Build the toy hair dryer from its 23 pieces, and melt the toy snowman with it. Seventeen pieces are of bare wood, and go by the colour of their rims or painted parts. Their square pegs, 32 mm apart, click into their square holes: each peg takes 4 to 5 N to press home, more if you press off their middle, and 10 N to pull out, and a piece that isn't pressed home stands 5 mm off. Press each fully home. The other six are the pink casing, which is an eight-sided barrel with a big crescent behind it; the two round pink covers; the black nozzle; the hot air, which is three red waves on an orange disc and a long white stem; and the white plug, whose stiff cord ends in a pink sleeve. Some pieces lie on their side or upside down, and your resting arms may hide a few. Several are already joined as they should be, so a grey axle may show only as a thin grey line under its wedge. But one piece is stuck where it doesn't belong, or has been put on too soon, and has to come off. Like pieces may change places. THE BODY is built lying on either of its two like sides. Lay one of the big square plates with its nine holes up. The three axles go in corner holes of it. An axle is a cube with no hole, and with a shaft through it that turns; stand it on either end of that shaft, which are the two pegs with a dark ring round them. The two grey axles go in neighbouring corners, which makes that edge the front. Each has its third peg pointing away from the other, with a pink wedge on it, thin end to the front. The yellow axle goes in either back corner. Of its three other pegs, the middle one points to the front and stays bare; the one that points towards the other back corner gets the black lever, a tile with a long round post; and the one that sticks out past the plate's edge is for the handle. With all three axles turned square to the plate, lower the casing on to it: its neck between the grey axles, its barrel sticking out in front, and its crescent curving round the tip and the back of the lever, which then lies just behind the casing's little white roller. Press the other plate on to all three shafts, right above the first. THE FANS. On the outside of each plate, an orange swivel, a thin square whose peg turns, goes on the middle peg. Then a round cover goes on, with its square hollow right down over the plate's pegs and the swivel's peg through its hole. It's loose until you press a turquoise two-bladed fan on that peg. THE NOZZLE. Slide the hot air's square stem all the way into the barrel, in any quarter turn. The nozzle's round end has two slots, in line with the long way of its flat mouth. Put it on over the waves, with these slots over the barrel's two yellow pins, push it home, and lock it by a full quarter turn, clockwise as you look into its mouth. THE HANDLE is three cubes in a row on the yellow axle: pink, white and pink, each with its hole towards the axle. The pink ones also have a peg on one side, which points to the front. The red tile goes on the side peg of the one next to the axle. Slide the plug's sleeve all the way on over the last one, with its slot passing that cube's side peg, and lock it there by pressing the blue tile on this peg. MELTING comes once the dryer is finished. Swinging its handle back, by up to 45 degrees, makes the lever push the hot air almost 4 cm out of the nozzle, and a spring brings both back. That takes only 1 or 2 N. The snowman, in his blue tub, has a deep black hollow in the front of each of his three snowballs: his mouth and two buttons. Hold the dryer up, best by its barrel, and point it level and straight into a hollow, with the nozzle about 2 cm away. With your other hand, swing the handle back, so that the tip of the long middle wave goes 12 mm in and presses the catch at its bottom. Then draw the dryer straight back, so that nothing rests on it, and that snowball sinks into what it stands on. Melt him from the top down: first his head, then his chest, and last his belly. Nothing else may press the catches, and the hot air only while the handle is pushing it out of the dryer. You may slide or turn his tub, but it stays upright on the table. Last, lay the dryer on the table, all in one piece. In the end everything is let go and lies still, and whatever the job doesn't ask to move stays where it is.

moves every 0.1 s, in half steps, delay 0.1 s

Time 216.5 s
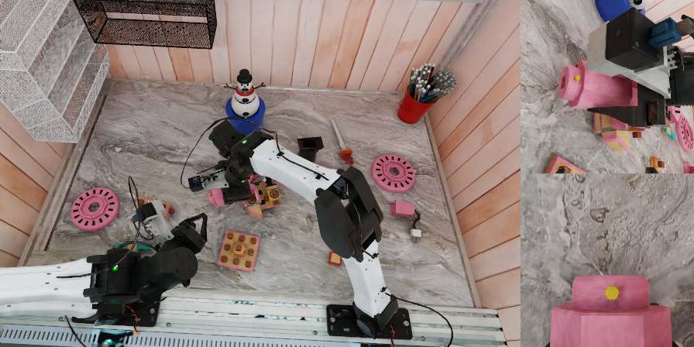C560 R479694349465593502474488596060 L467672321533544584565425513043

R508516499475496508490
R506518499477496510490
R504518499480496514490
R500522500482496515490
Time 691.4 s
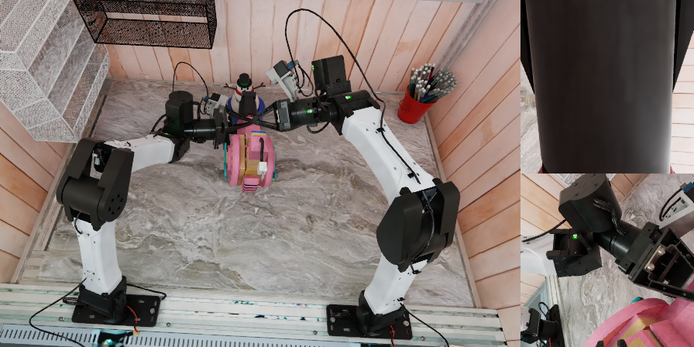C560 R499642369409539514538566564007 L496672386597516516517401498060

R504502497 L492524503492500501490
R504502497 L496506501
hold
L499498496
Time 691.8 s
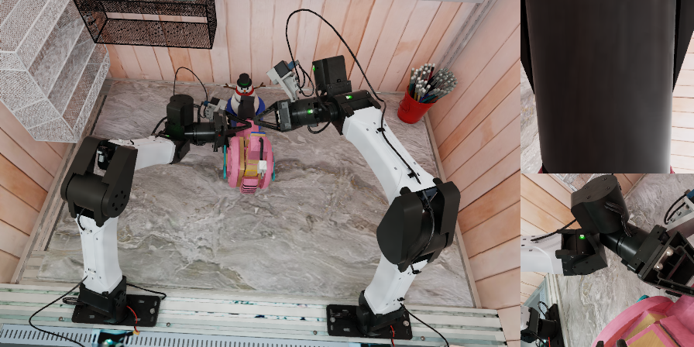C560 R499642369409540514538566564007 L495676387597518516518402501060

R499498496 L499498496
L499498496
L499498496
L499498496
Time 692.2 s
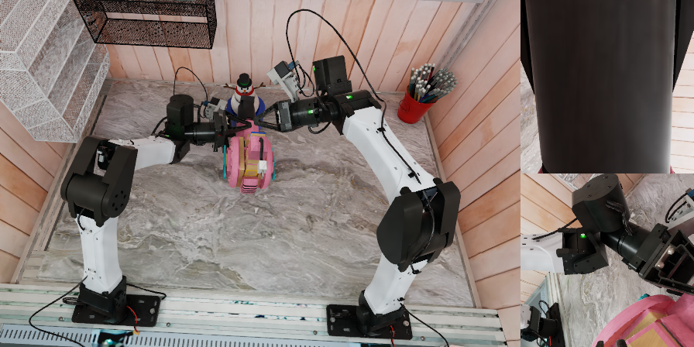C560 R500642369409539513538567564007 L495676387597518516518402501060

L499498496
hold
hold
hold
hold
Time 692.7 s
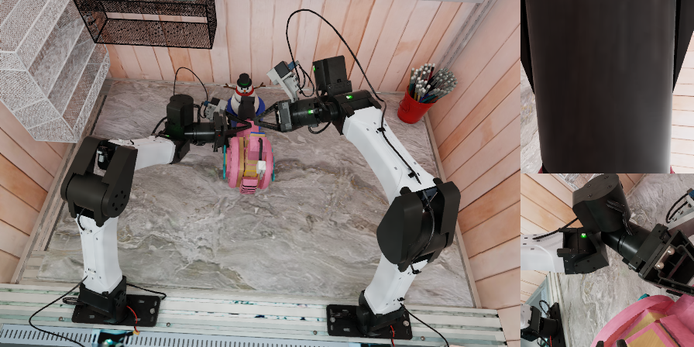C560 R499642369409539513538567564007 L495676387597517515517402501060

hold
hold
hold
hold
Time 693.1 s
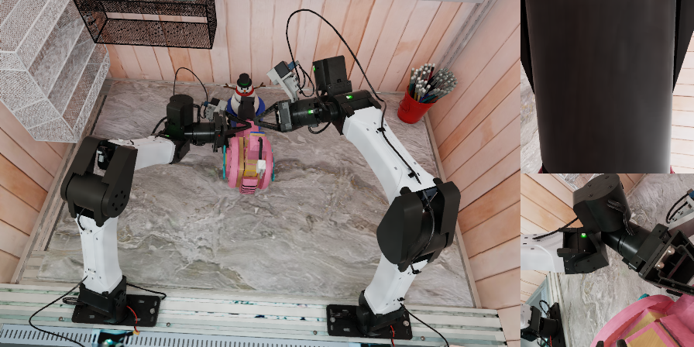C560 R499642369409539513538567564007 L495676387597518515518402502060

hold
R500502490
R500506478
R503496457
R506480440
R508460428506500501500
R504458420509500503500
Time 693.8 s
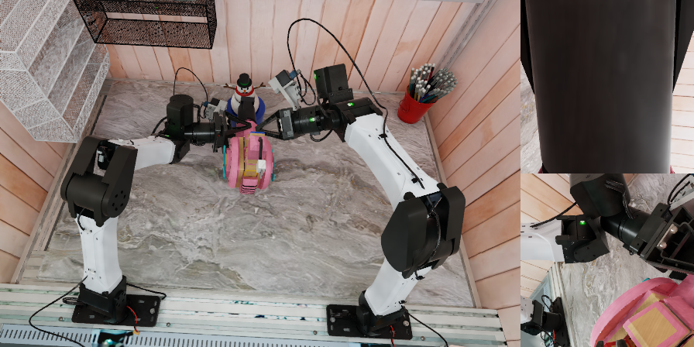C560 R501643363409540512538568563007 L495676387597518515518402502060

R500476419506500501500
R497492423
R495502438
R495506448
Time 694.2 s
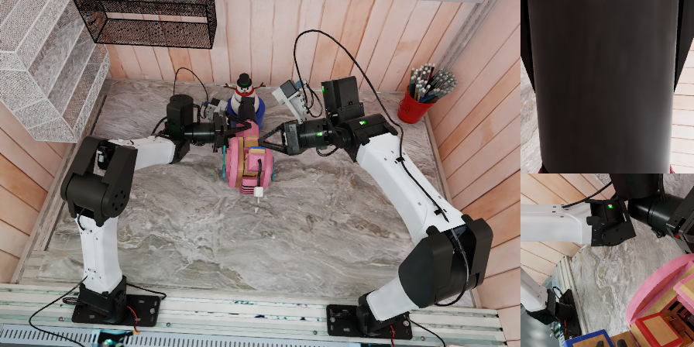C560 R502640350409539512537567564007 L495676387597517515517402502060

R495506462
R496504474
R496502478
R496504476
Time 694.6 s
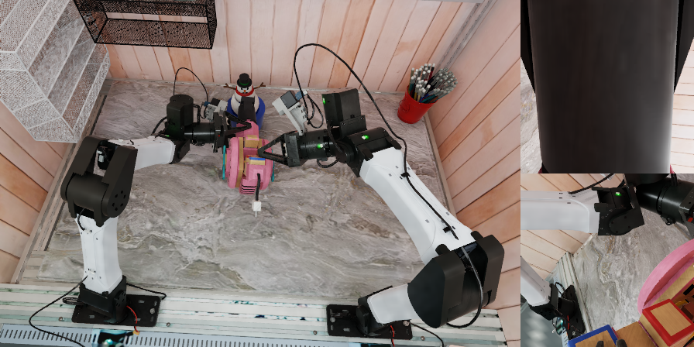C560 R502641346409539513537567565007 L495676387597517514517402502060

R496504476
R495502483
R496502487
R496504487
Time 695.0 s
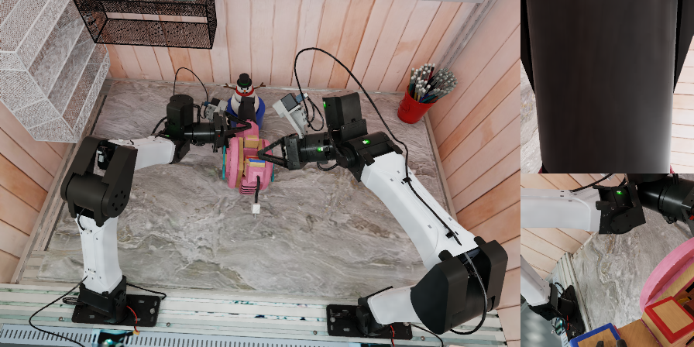C560 R502641345409539513538566565007 L495676386597517514517402501060

R496504487
R496504487
R496504487
R496504487
R496504489
R496504490
R497504492
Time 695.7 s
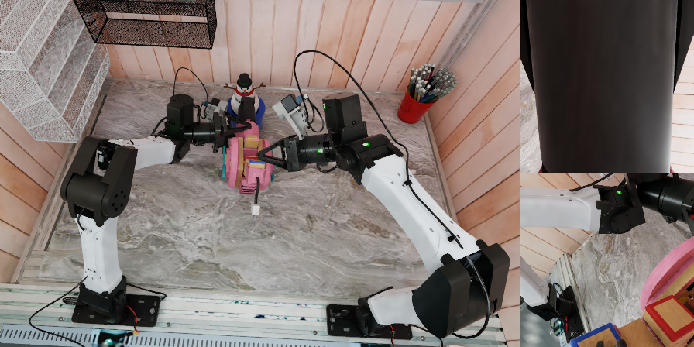C560 R502641345409539514538565565007 L495676386597517514517402501060

R497502492
R497502492
R497504492
R497502492
R497504494
R499504494
R499504492
R497502492
R497504494
R497500492 L501500496
R497496492496500499500 L502500487
R496490503 L502500477
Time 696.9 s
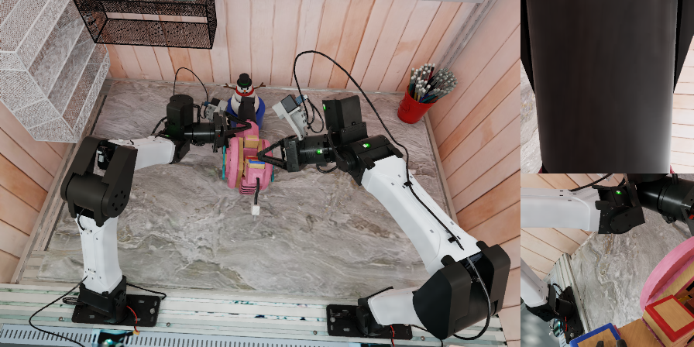C560 R501641344409539515539565565007 L495676387597518515518402502060

R499486516 L504500467
R501484542 L507498460
R501490567 L509496456504508497490
R501506579 L508496454506510497490
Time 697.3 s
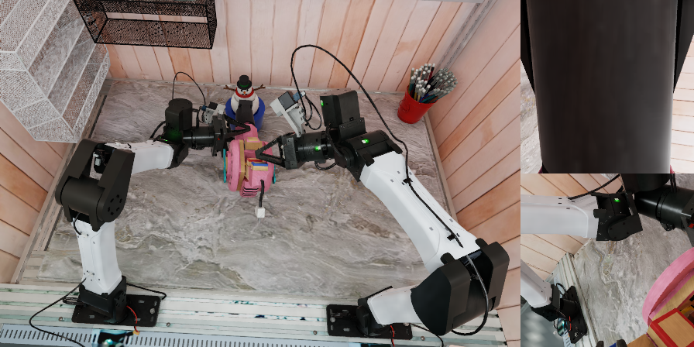C560 R500639346409540513538566564007 L494676384596519518519402505060

R504516581 L510496454508510497490
R507516564 L511496458508510497490
R507510550 L512496463510512496490
R505500532 L513496469510512496490
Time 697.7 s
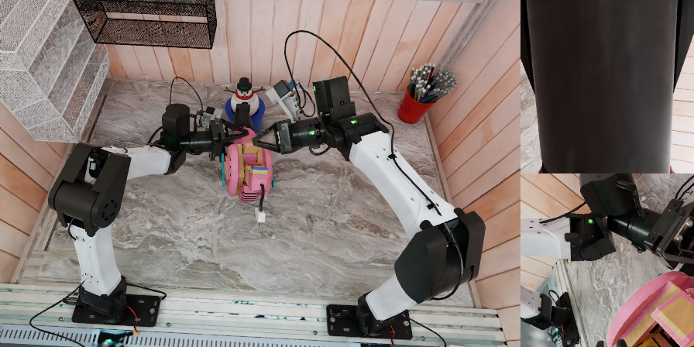C560 R499643355410541512539568562007 L493676381596519520518402507060

R506492525507500503500 L512498474510512498490
R508492523507500503500 L510498476508512499490
R508492523507500503500 L510498476508512499490
R508492523507500503500 L510498476508512499490
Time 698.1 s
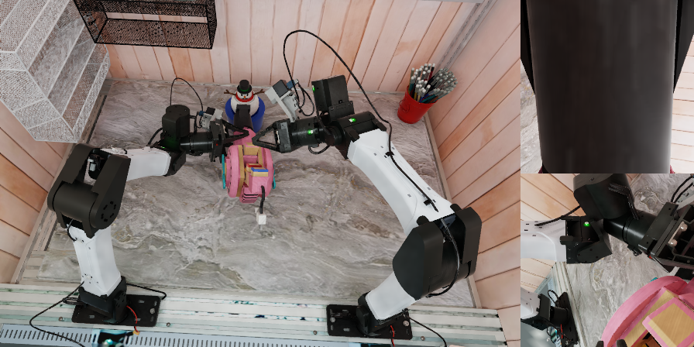C560 R499643356410541512539568562007 L493676380596519520518402506060

R508492523507500503500 L510500476508512499490
R508494523507500503500 L512502476508514499490
R510494523507502503500 L512502476508514499490
R510494525507502503500 L512504476506514499490
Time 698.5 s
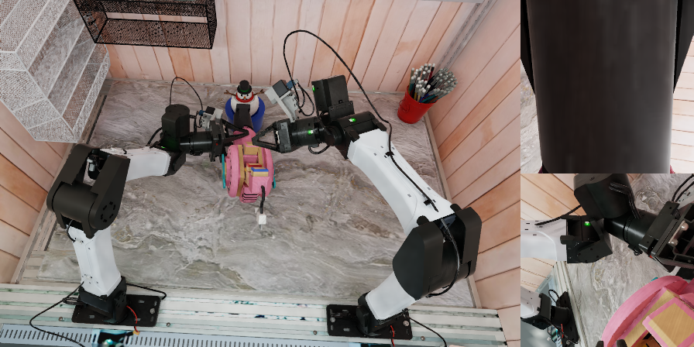C560 R499643356409541512538568563007 L493675380596519520518402505060

R510494525506502501500 L512504476506514499490
R508494523 L512504476506514499490
R508494523 L512504476506514499490
R508494523 L512502476506514499490
R508496523 L510502478506512499490
R508496523 L507502481506512497490
R508496523 L503504483504510497490
R508496523 L503504483504510497490
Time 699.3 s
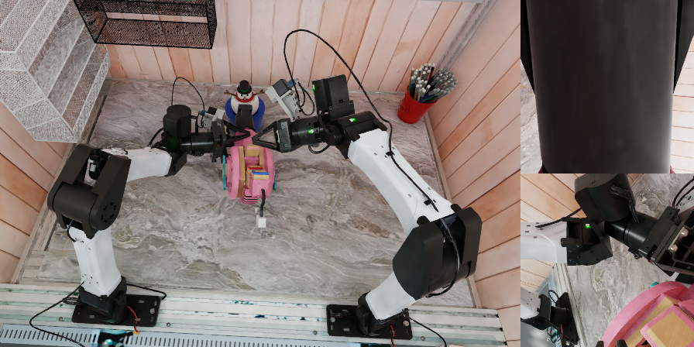C560 R499643356409540512538568563007 L494675379596519519518402504060

R508496523 L504504485504508499490
R508496523 L504504485504508499490
R508496523 L504504485504508499490
R509498517 L504504485504508497490
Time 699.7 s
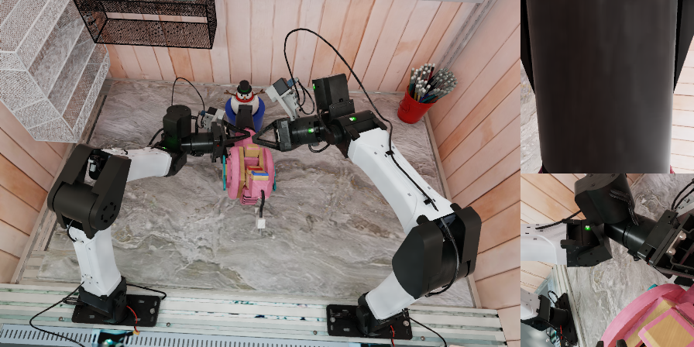C560 R499642357409540512538567563007 L494675379597519518518402504060

R506500509 L504502485502508498490
L504502487504508497490
L504502487502508498490
L504502487502508498490
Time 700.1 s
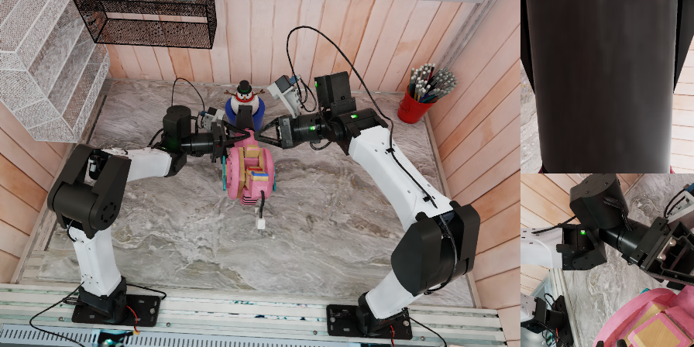C560 R500642358409540514539566564007 L494676379597518518518402504060

L504502487502508498490
L504502487502508498490
L504502487502508498490
L504502487502508500490
L503504491
L501506494
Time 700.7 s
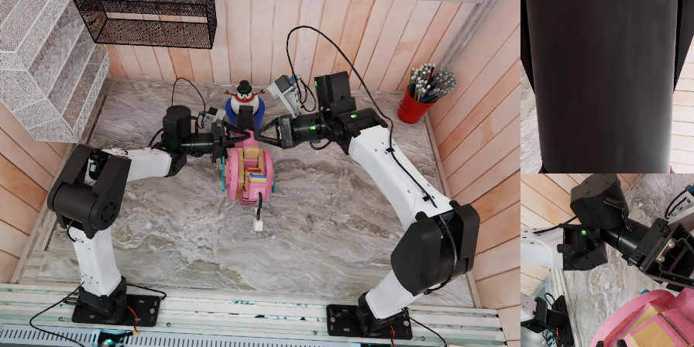C560 R499642358409540513539566564007 L494675378597517516517402502060

L501506496
L502506498
L502506498
L500506498
L500506498
L502506498
L500506498
L500506498
L500506498
L500506488496500501490
L500506476492500499490
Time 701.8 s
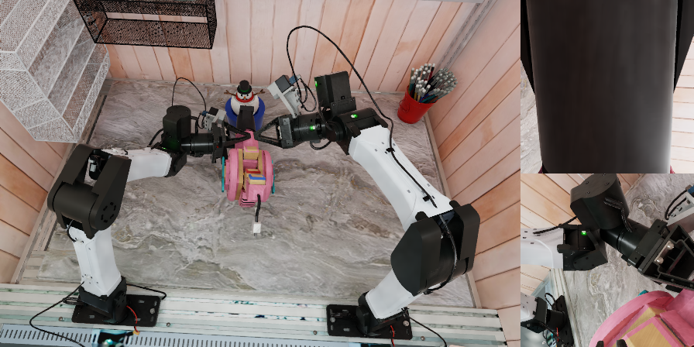C560 R500642358409540513539566564007 L494675377597517515517402502060

L499510462484500499490
L502508455475500498490
L503506457469498497490
L503508461465498496490
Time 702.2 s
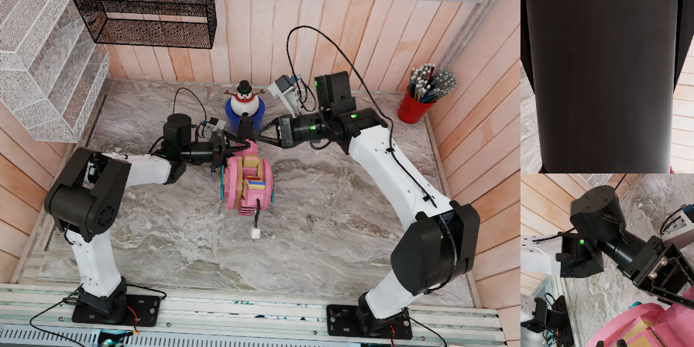C560 R500642358409540513539566564007 L494679370597519512518402512060

L502512467463498496490
L501514473463498498490
L501506484473498499490
L500498490486498498490
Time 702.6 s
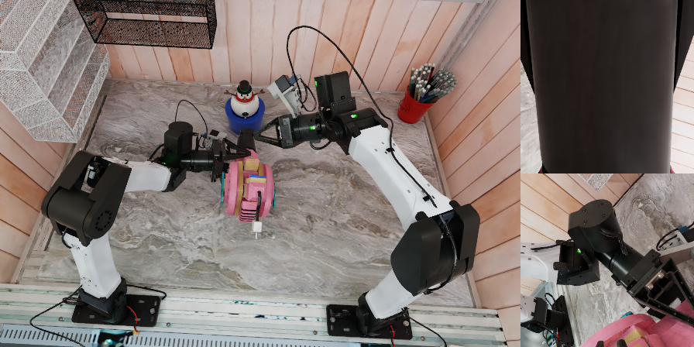C560 R500642358409540513539566564007 L495681365597521510517406528060

L499496494491500497490
L499496496
hold
hold
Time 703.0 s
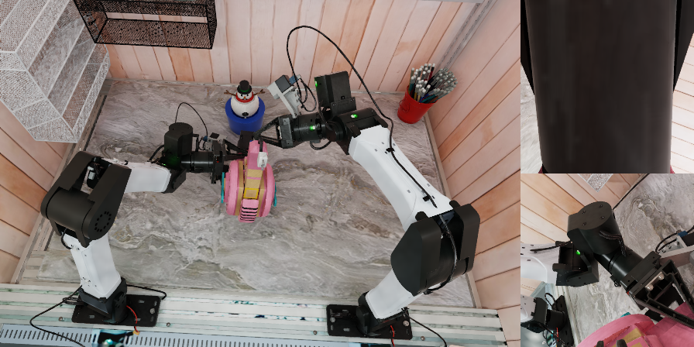C560 R500642358409540513539566564007 L495681365597521510517407531060

hold
hold
hold
hold
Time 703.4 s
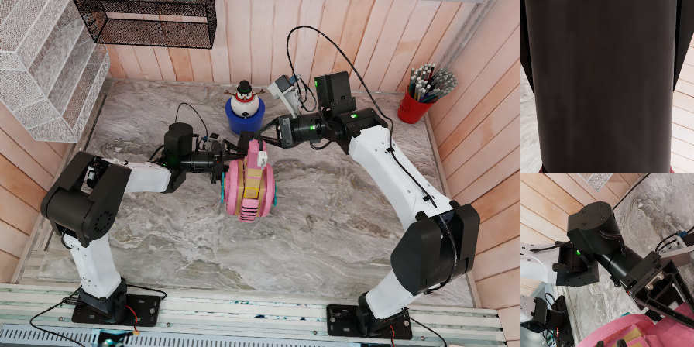C560 R500642358409540513539566564007 L495681365597520510516407532060

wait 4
R500506502 L499504508504498501490
R500510502 L497506517508498501490
R501520504 L499512529516498501490
R501532504 L501518540525498502490
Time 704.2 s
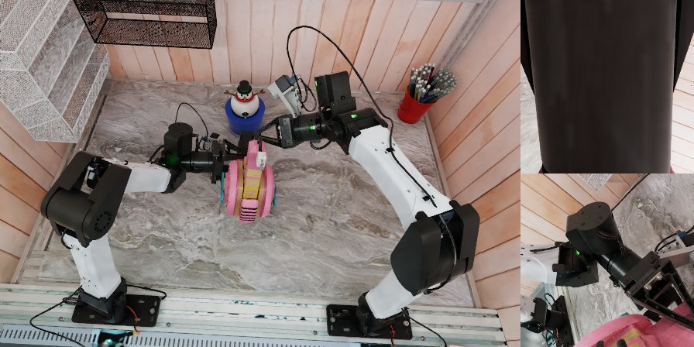C560 R500642359409540514539566564007 L495681365598520509516406531060

R501546504 L501528555531498503490
R500556502498498500500 L499534567535498504490
R499554504 L495538568537496504490
R499548504 L495534566537496504490
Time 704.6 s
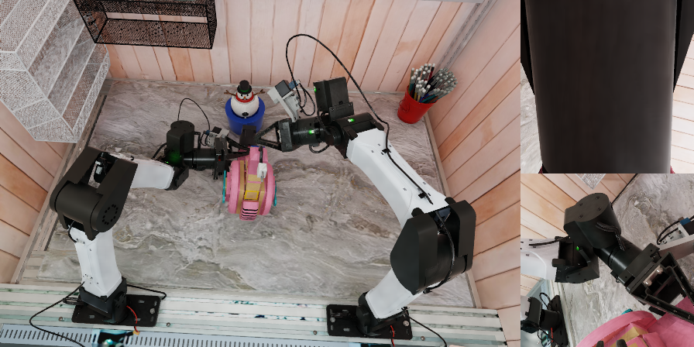C560 R500647359409540513539566564007 L496682369598518511516403518060

R498536502 L495528554531496503490
R500528500 L498524545525496504490
R500518498 L496518535517496503490
R499516496 L497518531511496502490
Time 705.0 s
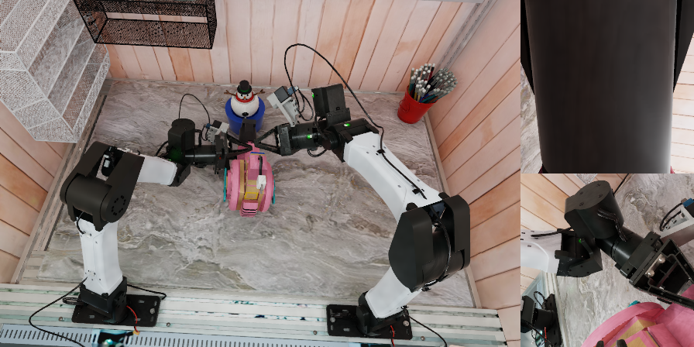C560 R500652360409540513538566564007 L496684374598517513516401505060

R499514496 L495518527507494503490
R499516494 L494522525503494504490
R501516494 L494524523501494504490
R501516494 L494524523501494504490
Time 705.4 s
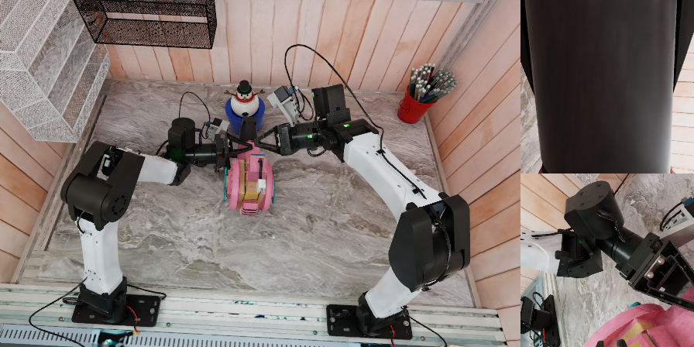C560 R500652361409539514538566565007 L496684375598516513516401501060

R501516494 L494524523500494502490
R501516494 L494522523498494502490
R501516494 L494524523498494502490
R501516494 L494524523499494504490
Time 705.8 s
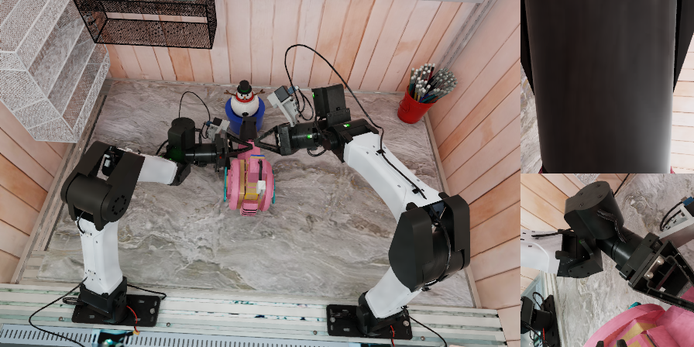C560 R500651361409539514538565565007 L496684375598516513516401500060

R501516494 L494524523499494504490
R499514494 L494526523499494504490
R499508496 L494526523496494503490
L494526523496494503490
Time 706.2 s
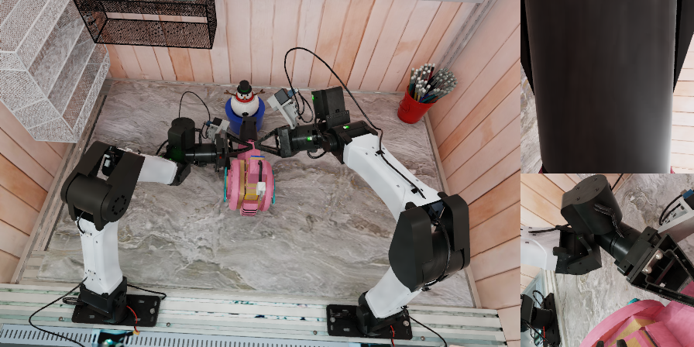C560 R500653360409540513538566564007 L496684375598516513516401500060

L494526523496494503490
L494524523496494503490
R495500517 L491524540496496503490
R492500534500502500500 L486524559497498505490
R491498532 L487526555
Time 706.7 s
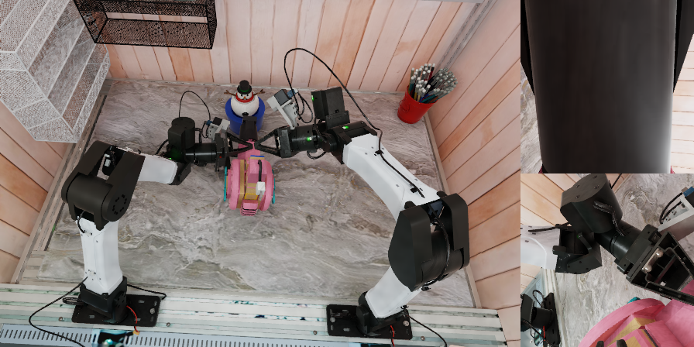C560 R499655361409540512538567564007 L496683377598515512515401498060

R496488521 L487530541495496505490
R500482510 L491538518491498506490
R499478508 L496540511491500506490
R499478508 L496538513491498506490
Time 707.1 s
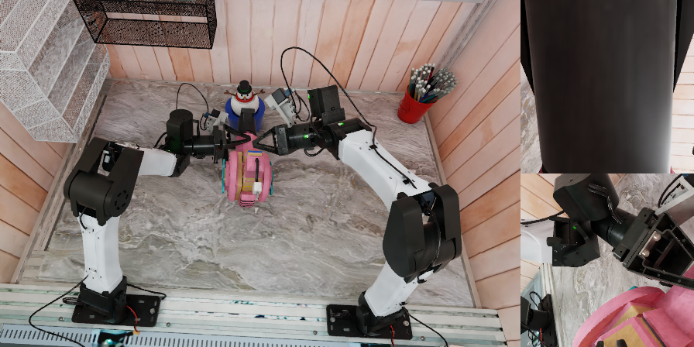C560 R499656363409540512538568563007 L495682381598515513515401497060

R499478508 L496536515491498506490
R499478508 L496534515493496505490
R499478508 L496534515493496505490
R499482506 L497534517493496505490
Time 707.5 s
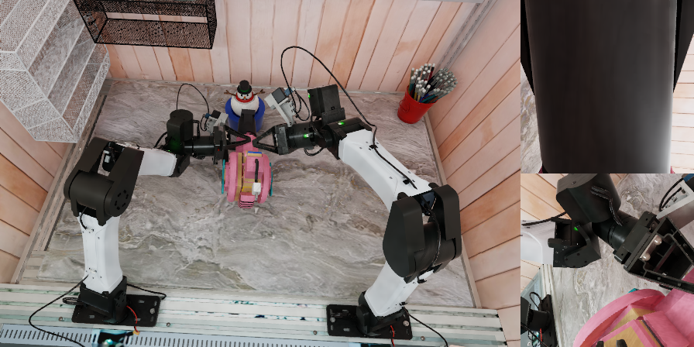C560 R499655363409540512538567564007 L495683380598515512516401498060

R501490504 L497534517493496505490
R500496502 L497534517493496505490
L497534517493496505490
L497534517493496505490
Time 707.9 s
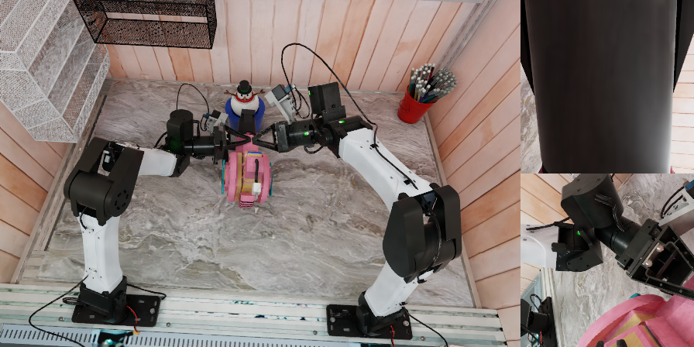C560 R499654364409539513538567564007 L495683381598515512516401498060

L496530513492496503490
L495520509494496503490
L495508509
L495500509
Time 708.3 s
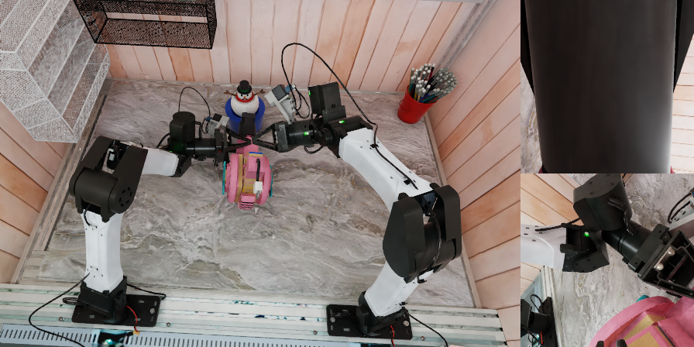C560 R499654364409539513538567564007 L495687381598517512517401501060

L495500509
L495498509
L495500509
L495498509
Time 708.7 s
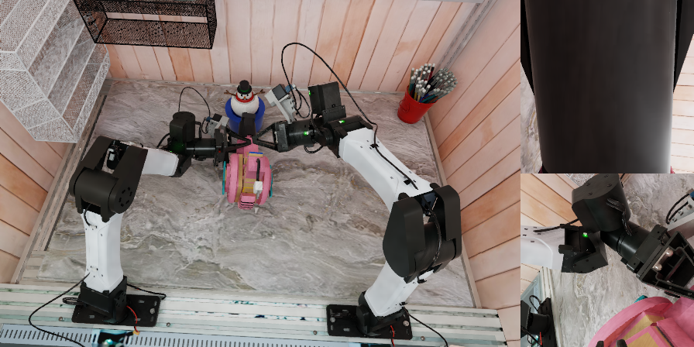C560 R499654364409540514539567564007 L495687381598517512517402501060

L495498509
L495498509
L495498509
L495498509
L497498509
L499498506
L499500504
hold
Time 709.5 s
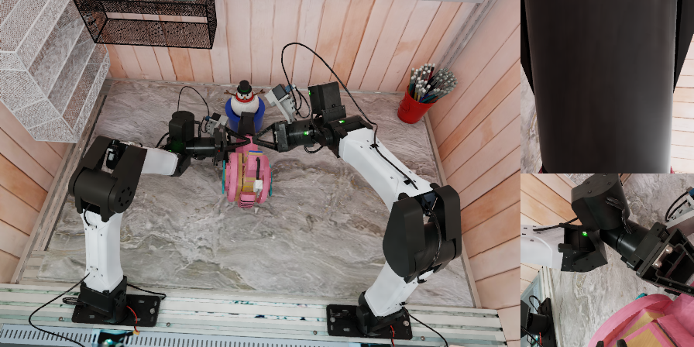C560 R499654364409540514539567564007 L494687382598517513517402501060

hold
L499498506
L498496511498496498490
L498496511
L499498506
L500500502
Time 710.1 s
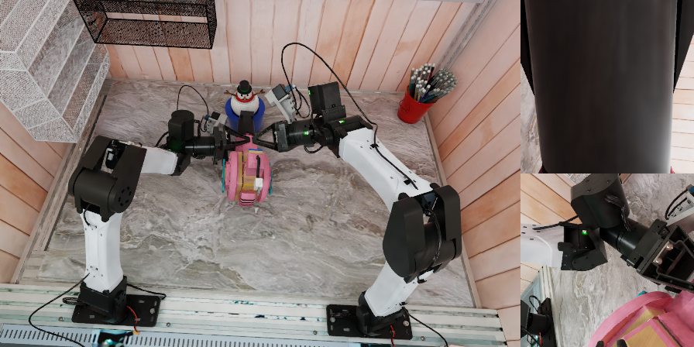C560 R499654364409540514539567564007 L494686383598517514517402502060

L500502500
hold
hold
hold
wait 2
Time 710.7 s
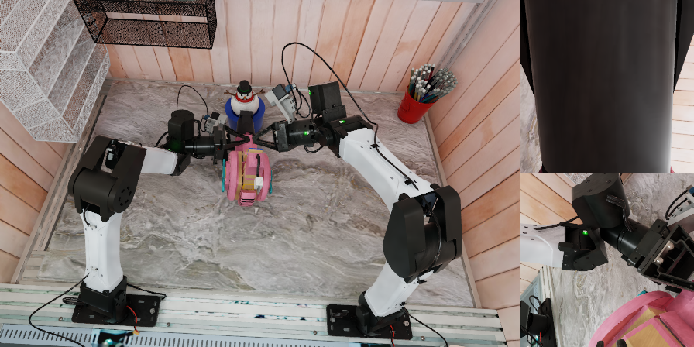C560 R499654364409540514539566564007 L494686383598517514517401502060

hold
L502504498
L504504497496500501490
L507504495494500501490
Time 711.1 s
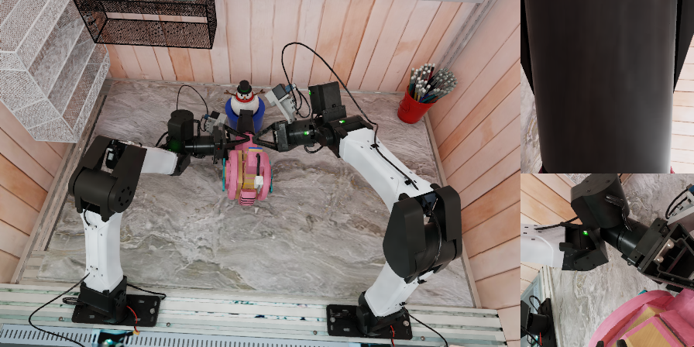C560 R499654364409540514539566564007 L494686383598516514516401502060

L507504495
L507504495
L507502493
L507502493498504500490
